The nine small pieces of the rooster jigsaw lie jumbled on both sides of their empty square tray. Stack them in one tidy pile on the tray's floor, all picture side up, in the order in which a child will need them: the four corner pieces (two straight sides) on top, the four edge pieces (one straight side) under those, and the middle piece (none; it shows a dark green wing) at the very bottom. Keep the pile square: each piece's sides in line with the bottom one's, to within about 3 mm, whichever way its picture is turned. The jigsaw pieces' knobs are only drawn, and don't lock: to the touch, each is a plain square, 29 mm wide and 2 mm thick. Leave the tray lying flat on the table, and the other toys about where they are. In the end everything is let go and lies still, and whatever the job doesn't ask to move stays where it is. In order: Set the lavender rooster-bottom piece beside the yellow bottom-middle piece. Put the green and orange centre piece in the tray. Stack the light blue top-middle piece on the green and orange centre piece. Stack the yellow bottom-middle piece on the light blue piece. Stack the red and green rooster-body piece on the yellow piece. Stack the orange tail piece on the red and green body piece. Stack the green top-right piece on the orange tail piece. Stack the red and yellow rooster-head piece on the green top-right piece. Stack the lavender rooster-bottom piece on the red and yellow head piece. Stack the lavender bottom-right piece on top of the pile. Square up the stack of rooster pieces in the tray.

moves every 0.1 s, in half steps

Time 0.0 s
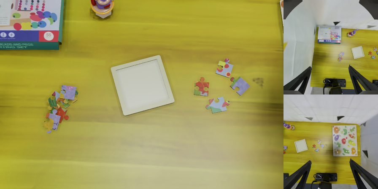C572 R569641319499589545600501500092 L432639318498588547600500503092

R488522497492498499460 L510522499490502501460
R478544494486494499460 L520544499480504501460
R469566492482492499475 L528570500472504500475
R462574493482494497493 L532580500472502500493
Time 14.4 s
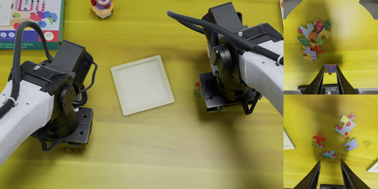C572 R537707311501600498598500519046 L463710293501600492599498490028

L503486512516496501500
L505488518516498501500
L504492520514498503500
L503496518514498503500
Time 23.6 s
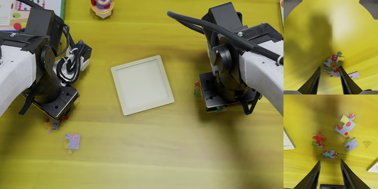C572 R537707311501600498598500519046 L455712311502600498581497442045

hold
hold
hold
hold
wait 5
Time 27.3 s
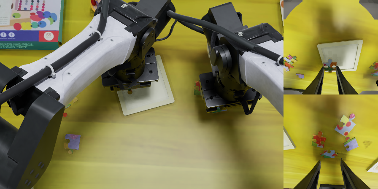C572 R537707311501600498598500519046 L492707321498600500599502516028

L535480511500476494500
L533480509500478494500
L530480504498482496500
L524486504498490494500
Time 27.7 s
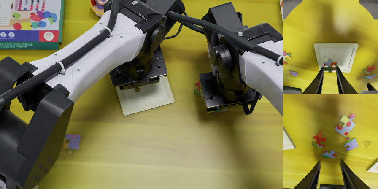C572 R537707311501600498598500519046 L495707322497600499596503526028

L518492503500494494500
L514498501500498494500
L514498501
L510498497
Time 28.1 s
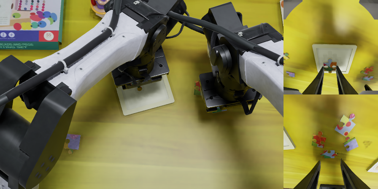C572 R537707311501600498598500519046 L496707322498600500596502528028

L508496495
L508494495
L508494495
L508494495
L508494495
L506494496
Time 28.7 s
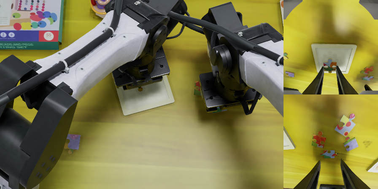C572 R537707311501600498598500519046 L496707322498600499596502528028

L504494498
L502494500
L502494500
L502494502
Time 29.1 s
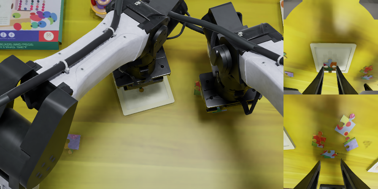C572 R537707311501600498598500519046 L497707322499600499596501528028

L502494502
L502494502
L502494502
L502494502
L502494504
L502494502
R496508502500498500495 L506502502
R494514502500498500495 L508508499
R492520499 L510514499
R494522494 L506516498
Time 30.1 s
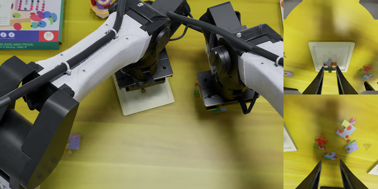C572 R536707312500600500598500520042 L498707321499600499596501527028

R497526490494498500500 L504520498
R501530490494498498500 L500526498
R501530490492498497500 L496528496
R501528488492500497500 L492530493
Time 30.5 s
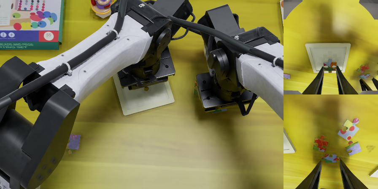C572 R536709312500600500598500520042 L499707323501600502596499527028

R501524490494500498500 L491532489494498504500
R501522490494500500500 L489532489494498504500
R501518490494500498500 L489532487494498506500
R501518490494500498500 L489532487494498506500
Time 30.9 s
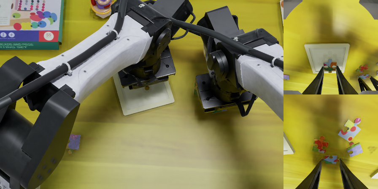C572 R536710312500600501598500520042 L500707323501600502596498527028

R501516490494500498500 L487532487494498506500
R503516490494500498500 L489532487494498506500
R503512492 L489524487494498504500
R500508496 L494512494
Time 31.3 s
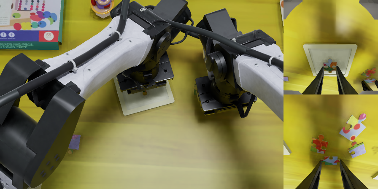C572 R536712311500600498598500520042 L498711321499600499596501527028

L498504500
hold
hold
hold
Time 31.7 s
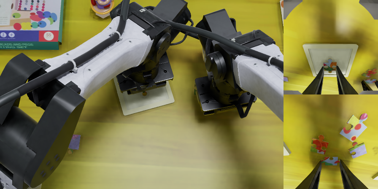C572 R536712311500600498598500521042 L498711321499600499596501527028

R500500500498500500481 L498500500500500500518
R500500500498500500481 L498500500500500500518
R500500500498500502491 L498500500500500500510
R500500500498500500494
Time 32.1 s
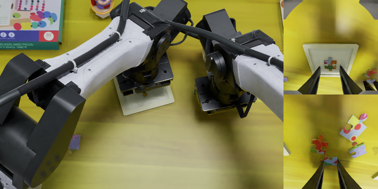C572 R536712311501600498598500521029 L498711321499600499596501527045

R500500500500500500494
R500500500500500500494
R500500500500500500504
hold
L502494502
L502488502502500498500
L504478504504500496500
L506468506506500494500
L507456509511500491500
L509444511513500489500
R500494502502500502500 L490436501513512491500
R498488504504500502500 L469436492510522495500
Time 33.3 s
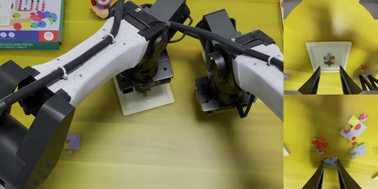C572 R536712311501600498598500521029 L498706321503600503597497525045

R497482508508500503500 L442450478508528499500
R497474510512500505500 L424462474508530501500
R497470512514500505500 L420472472506530500500
R481462515512500505500 L422480472506530500500
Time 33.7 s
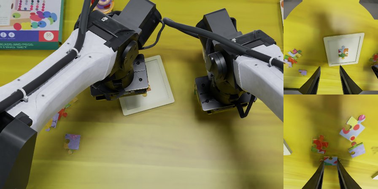C572 R536711311500600500598500521029 L487703315503600503599497514045

R469460518510498505500 L422484474508532501500
R458458523508498503500 L426488476508532499500
R441458534508498505500 L426490476510532499500
R427464535506500502500 L426492476510532499500
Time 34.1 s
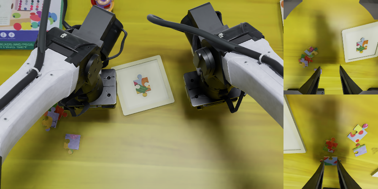C572 R529708313500600500597500524029 L473703310503600504600497503045

R425468533 L430494475508532501500
R423470532504502502500 L428496477508534501500
R423472532 L428498475508536501500
R423474532504502502500 L428498475508534501500
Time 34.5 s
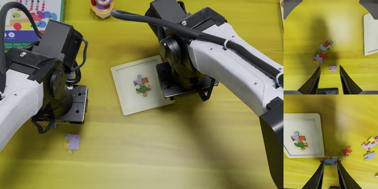C572 R517706316501600498597500526029 L460705304503600504600498492045

R422476530 L445496482510534499500
R426478531504502502500 L461496489508530499500
R434480527 L472494494508528499500
R446482524504502504500 L480494497506522498500
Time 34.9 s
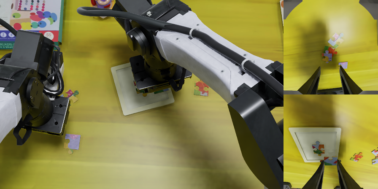C572 R506706319502600497596499527029 L453705301503600505598498480045

R454482521504502504500 L488496499506516498500
R461482517 L496498504506512498500
R465482515 L500500504506508498500
R469482514 L500500504506506498500
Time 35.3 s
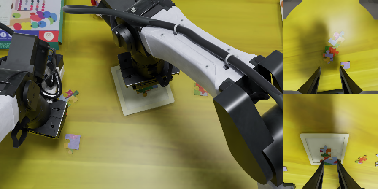C572 R501706321502600497596499527029 L452707300504600506597498476045

R475482512504500504500
R481488511 L500496504
R485494509 L500496504
R487498509504500504500 L500498504
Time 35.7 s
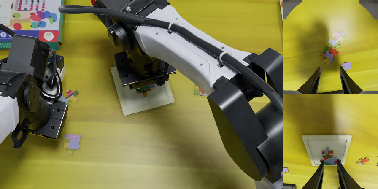C572 R500707321503600496596499527029 L452707300504600507597498475045

R489496507 L500496504
R489494507504500504500 L500494504
R489492507504500504500 L500494504
R489492507504500504500 L500494504
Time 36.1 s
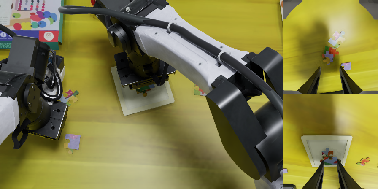C572 R500707321503600496596499527029 L452708300504600507597498475045

R489490507504500504500 L500494504
R492490505 L500494504
R492490505 L500494504
R494490506 L500496502
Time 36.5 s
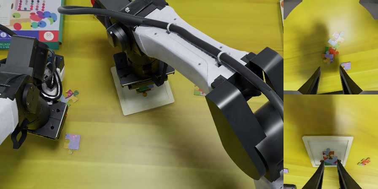C572 R499707321502600496596499527029 L452707301504600508597498474045

R494490506
R496492506
R498494504
R498496502
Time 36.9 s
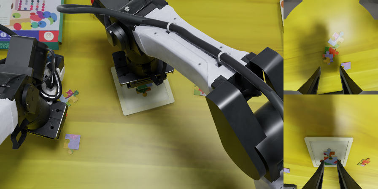C572 R499707322501600497596500527029 L452707301504600508597498474045

R500496502
R500496502
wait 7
R498502498 L498510506500496500500
R496508496502498500500 L495518510
R495510492 L494524506498494500500
R499514486498496498500 L494526498494494502500
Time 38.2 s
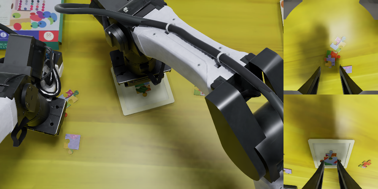C572 R497707323500600499596501527029 L452708303505599511597498475045

R505516484 L496526496494496502500
R509520487 L498526496494498502500
R511524485 L499526492492498501500
R511524483494498496500 L497524490494496502500
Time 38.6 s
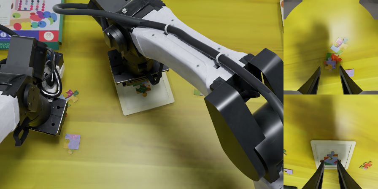C572 R496707323498600501596501528029 L452711304505599511597498475045

R515526481494498494500 L499520492494496502500
R515524481494498494500 L499516492494498502500
R516524479492498493500 L498514494494498502500
R515522481494498494500 L498512494
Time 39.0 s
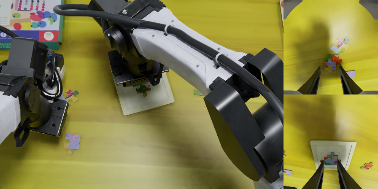C572 R496708323499600500596501528029 L452712304505599511597498476045

R515522481494498494500 L499510492
R511516485494498496500 L499510492
R505508492 L498510494
R502506496 L498508494
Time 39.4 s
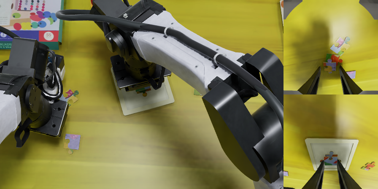C572 R497709322500600499596500528029 L452713303504599509597498476045

R502504496 L498504496
R502504496 L498504496
R502504496 L498504496
R502504498 L498504496
R502504498 L498504496
L498504496
L498504496
L498504496
L498504496
L498504496
R500502500500500498517 L498504496498498500477
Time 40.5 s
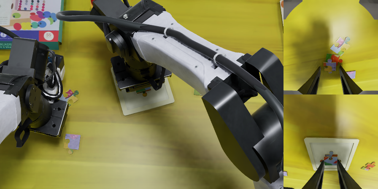C572 R498710321500600498596500528032 L452713303504599510597498476039

R500502500500500500517 L498504496498498500477
R500502500500500500511 L500504496498498500489
L500504496498498500495
L500504496498498500495
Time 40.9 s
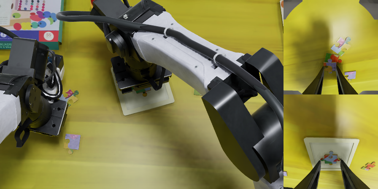C572 R498710321500600498596500528045 L452713303504599510597498477028

L500504496498500500495
L500504496498500500505
L500504496
R500494502 L500504496
R498488502504502502500 L500504496
R496478506506502504500 L500504496
R496468506508500507500 L500504496
R493456510511500509500 L500498500500500498500
R491446511513500511500 L502492502504500498500
R508432505513500509500 L504482506508500497500
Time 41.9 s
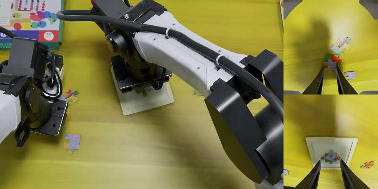C572 R498708321499600500596501529045 L452713303504599510597498477028

R524426500510502507500 L505472510514500495500
R551432492506502504500 L521466518510492497500
R571442489506502504500 L534462527506484498500
R573454491504502502500 L540462529504482498500
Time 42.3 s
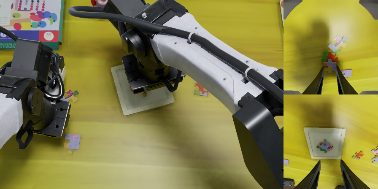C572 R505701318499600500596501528045 L454711302505599509598497481028

R575460490 L557458544504478500500
R575466486 L570456551504474502500
R573470485504498502500 L570460551504474502500
R575470486 L572460552504472502500
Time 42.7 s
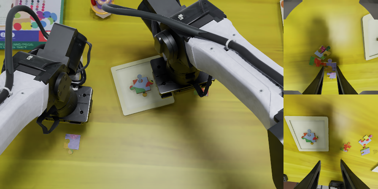C572 R517699315500600499596501528045 L465709307504600506599496491028

R577476484502498502500 L577462550504470502500
R573478483 L575464550504472502500
R573480483 L577468548504470502500
R578482482504496502500 L580468550504470502500
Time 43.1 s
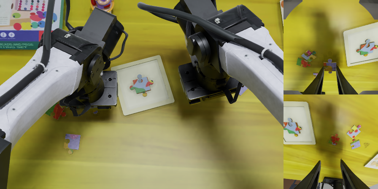C572 R530698312500600498596500527045 L477707312502600502600498504028

R573484483504498502500 L579470548504474502500
R551484490 L577472546504474500500
R531486492504496500500 L573474542504476500500
R520486496 L569474539506478500500
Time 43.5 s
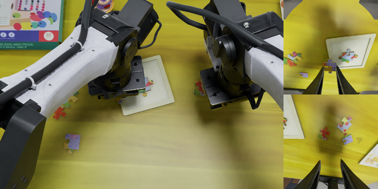C572 R537698310500600497596500529045 L487707317500600499599500516028

R518486497 L562474535506482500500
R520484499 L554474530506484498500
R518484499 L546476528504486498500
R516484499 L540478523504488498500
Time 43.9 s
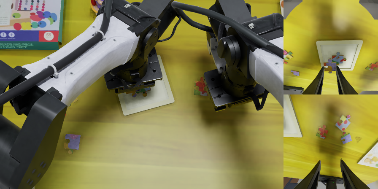C572 R539698309501600497596500530045 L493707320499600497597502525028

R514484499 L539478521504490498500
R514484499 L533478516506494498500
R514484501 L527482514506498496500
R514484499 L521488512506500496500
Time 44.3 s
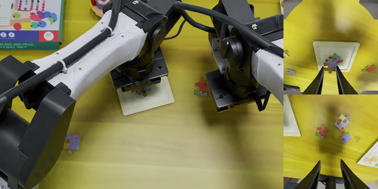C572 R540698309500600497595500530045 L495707321498600496596503529028

R512484499504502500500 L519492513506502496500
R512484501 L519494511506502498500
R510486503 L517490511506504498500
R510486503506504500500 L517488509506504498500
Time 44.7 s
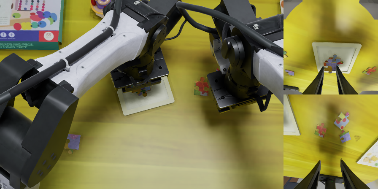C572 R540698309501600496595500530045 L495708321498600496595503530028

R508486503506504500500 L517486509506504496500
R506488502 L517484509506504496500
R506492502 L517484509506504496500
R504496500 L517484509506504496500
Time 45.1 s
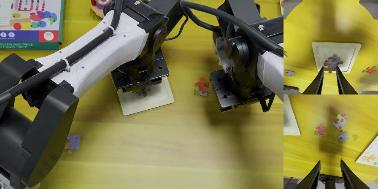C572 R541697309500600498596500529045 L496708321498600496595503530028

L515486509506504496500
L513486511506502496500
L509488511506502498500
L506490506
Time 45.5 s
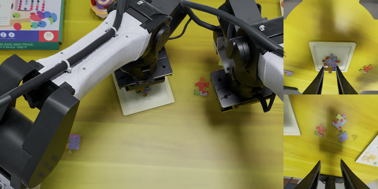C572 R541696309500600499596500529045 L498707321499600498596501529028

L504494504
L500494502
L500494504
L500496502
L500496502
L498496502
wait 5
L500504498
L502508498
